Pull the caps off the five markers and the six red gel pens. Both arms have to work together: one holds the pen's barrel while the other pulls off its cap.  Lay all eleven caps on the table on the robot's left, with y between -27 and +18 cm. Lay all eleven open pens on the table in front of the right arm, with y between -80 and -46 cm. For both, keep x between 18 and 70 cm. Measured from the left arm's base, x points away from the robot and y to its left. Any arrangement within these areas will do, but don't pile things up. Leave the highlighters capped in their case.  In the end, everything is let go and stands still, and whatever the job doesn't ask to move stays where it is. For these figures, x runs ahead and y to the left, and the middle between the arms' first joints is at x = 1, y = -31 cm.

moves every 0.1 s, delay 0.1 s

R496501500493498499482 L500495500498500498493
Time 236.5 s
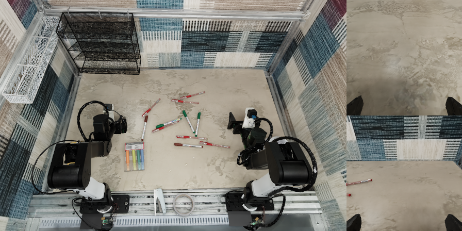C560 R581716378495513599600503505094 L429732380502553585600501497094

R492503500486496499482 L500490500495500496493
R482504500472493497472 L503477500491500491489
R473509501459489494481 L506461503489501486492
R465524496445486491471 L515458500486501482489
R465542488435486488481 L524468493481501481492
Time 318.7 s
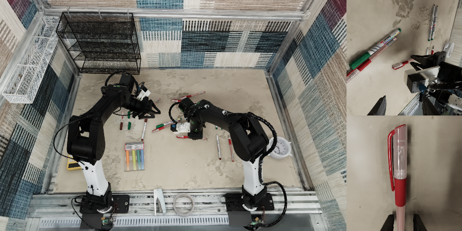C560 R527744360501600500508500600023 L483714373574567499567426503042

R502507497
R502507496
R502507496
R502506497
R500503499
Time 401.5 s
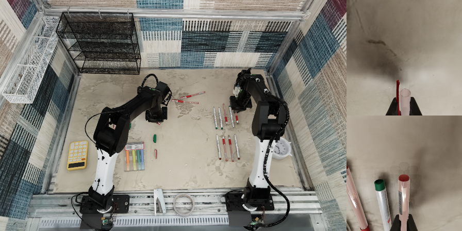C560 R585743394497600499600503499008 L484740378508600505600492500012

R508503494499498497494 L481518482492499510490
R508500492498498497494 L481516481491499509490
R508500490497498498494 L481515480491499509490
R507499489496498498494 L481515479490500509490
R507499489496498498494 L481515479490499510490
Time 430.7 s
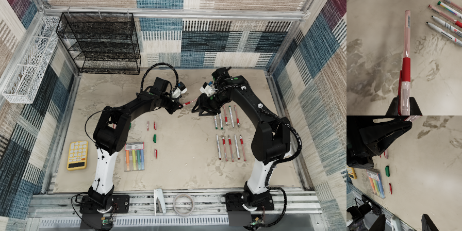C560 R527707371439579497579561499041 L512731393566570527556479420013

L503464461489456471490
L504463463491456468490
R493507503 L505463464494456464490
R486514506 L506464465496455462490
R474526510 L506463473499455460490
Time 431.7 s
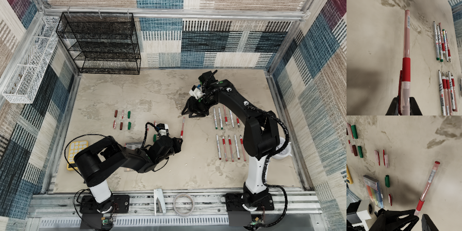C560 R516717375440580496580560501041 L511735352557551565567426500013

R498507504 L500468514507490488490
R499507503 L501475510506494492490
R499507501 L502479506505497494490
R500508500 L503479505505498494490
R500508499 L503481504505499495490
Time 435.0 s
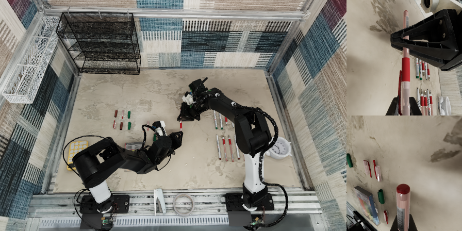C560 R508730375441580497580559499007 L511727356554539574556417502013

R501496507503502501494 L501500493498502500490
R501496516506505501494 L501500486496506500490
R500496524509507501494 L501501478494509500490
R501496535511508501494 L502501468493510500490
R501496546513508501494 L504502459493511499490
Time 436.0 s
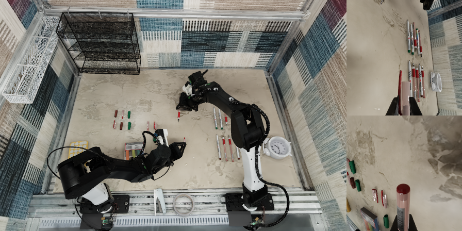C560 R507729392440579510580560499007 L514723340565541564555416498013

R572503509498498483494 L440518498499494528490
R592506500496498479494 L428522516499494535490
R599505495496496478494 L424527529499494539490
R598504490496495477494 L429533535498496542490
R595499487496493477494 L438529535497500542490
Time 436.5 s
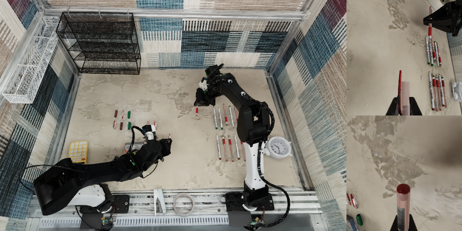C560 R534731397456589508589545495007 L495722346547553571574433501013

R594494488497493478494 L444521536498502540490
R594492488497493478494 L446520537498503539490
R595493488496493478494 L446524536497504539490
R596495488496493477494 L446526536497504539490
R586507487495493478494 L453534531497504535490
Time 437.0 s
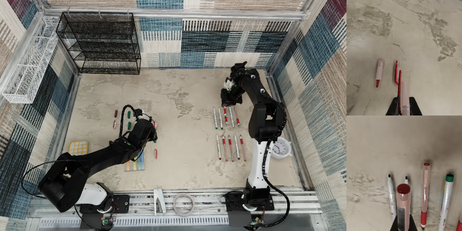C560 R570731397479598504598521496007 L473726365518565574595469504013

R577521486493494479494 L460540526498504532490
R553535486493494484494 L474542515499503523490
R532546486493495489494 L484538508501502515490
R515541488494495494494 L491526503502501508490
R508531494497496496494 L491521500501499505490
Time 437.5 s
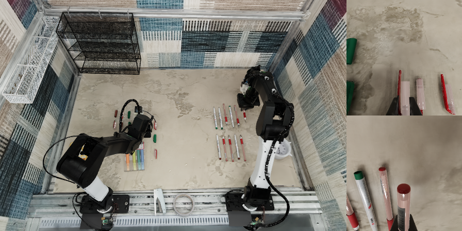C560 R592739394498600499600502498007 L464740374503569572600497499013

R507516497500497497494 L491513499501498504490
R506507496 L491511497500498504490
R505504494 L490511495499498504490
R504502493 L489513493497498504490
R504502492497499499494 L489514492496497504490
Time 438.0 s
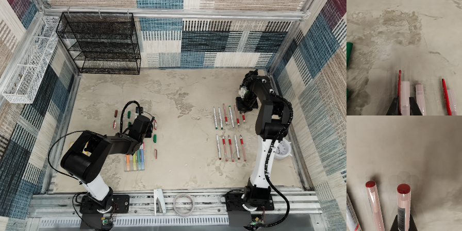C560 R593744395499600500600501500007 L464740375503566575600498498013

R504502491497499499494 L489514492496497504490
R504501492 L490513492496498504490
R503501493 L493509495497498503490
R502498496 L496504497
R501497498 L498502498
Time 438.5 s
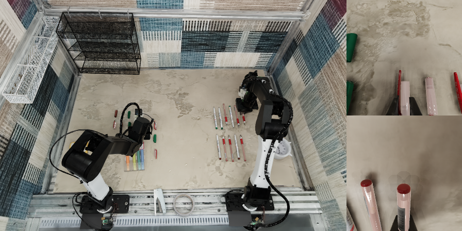C560 R593745394500600498600500501007 L462743374500568573600501500013

R501497498
R501497498
R500497498
R501498498
R500497498
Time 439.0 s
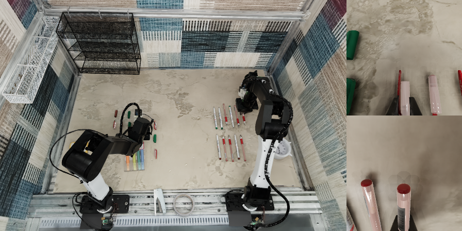C560 R593745394500600498600500501007 L461744373498569573600502500013

R500498498
R500498499
R500498500
R500498501
R500498502
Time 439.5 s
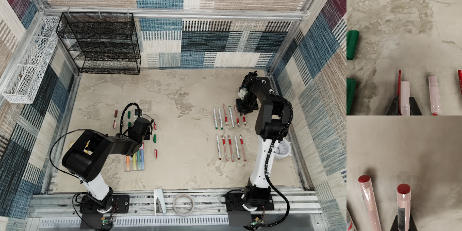C560 R594745393500600497600500501007 L461744373498569572600502500013

R500498503
R500498503
R500498503
R500498503
R500498503
R500498502
R500499502501500500518 L501499501501500499517
R500499502501500500518 L501499501501500499517
R500500502501500500514 L501499501501500499514
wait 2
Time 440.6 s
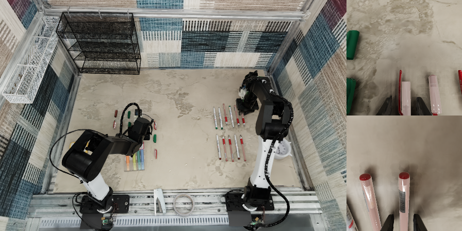C560 R594745393500600497600500501023 L461744373498569572600502500028

hold
hold
hold
R500477503504500500500 L500478500
R500454506508500499500 L500457499
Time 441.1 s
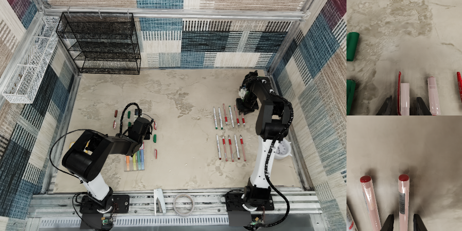C560 R594744393500600498600500501023 L461744374499568573600502500028

R500423507514500499500 L501427500
R501401507518500498500 L502406503
R501408501514500499505 L498418497497501501500
R501425493506500499505 L491442488491501504500
R510462465497500501513 L468478471478501505512
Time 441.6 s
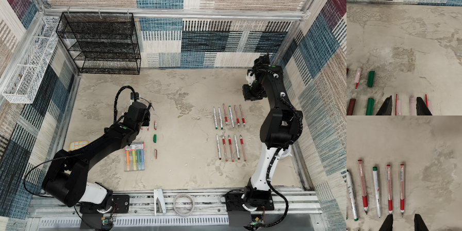C560 R594713397503598520600497501026 L463711378502561579600496500028

R518490440491500501510 L446497461469501505512
R525509420490499502515 L432508454462502504515
R525511422493498502511 L434511450458504501509
R520511440498497502508 L450514451454507499507
R516512457500495502500 L461518452452509498500
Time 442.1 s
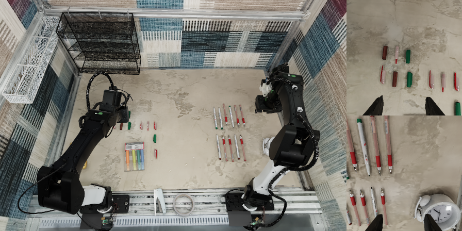C560 R603707370502599512600498497047 L439706369495583555600500508049

R510512476500495502500 L478519458458510497500
R506511486500495502500 L487515461465509496500
R502508497501495502500 L497507468476508497500
R499506501501496502500 L501500478485506497500
R498504504501497502500 L503499484491504498500
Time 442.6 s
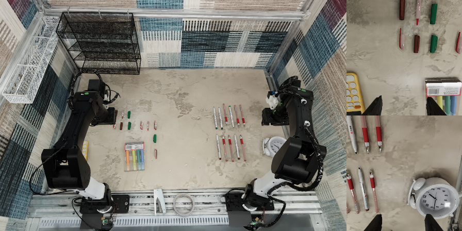C560 R607709359501599511600499499049 L429710361498598519600501503051

R497503504 L503499489494503498500
R497504503 L501498492495502499500
R498504502 L501498493496502499500
R498504502 L501499495497501499500
R498503501 L501500496
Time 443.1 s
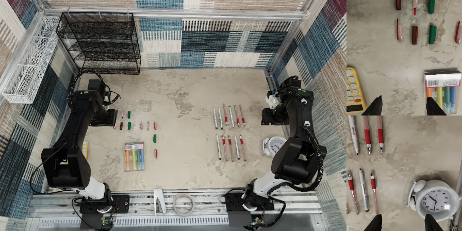C560 R607709359500599513600500501049 L429710358500599514600500501051

R499503501 L500500498
R500503500
R500503500
R500503500
R500503500
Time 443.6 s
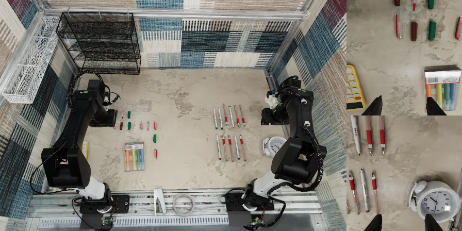C560 R607709360499599513600500501049 L429710357500599512600500500051

R500503500
R500502500
hold
hold
hold
hold
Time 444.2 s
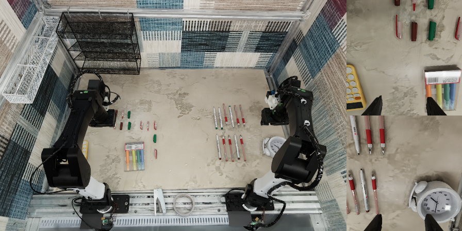C560 R607710360499599512600501501049 L429710357500599512600500500051

hold
hold
hold
hold
hold
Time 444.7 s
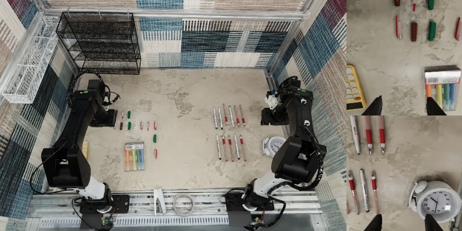C560 R607710360499599512600501501049 L429710357500599512600500500051

hold
hold
hold
hold
hold
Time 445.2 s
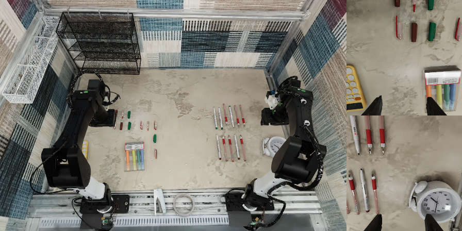C560 R607710360499599512600501501049 L429710358500599512600500500051

done
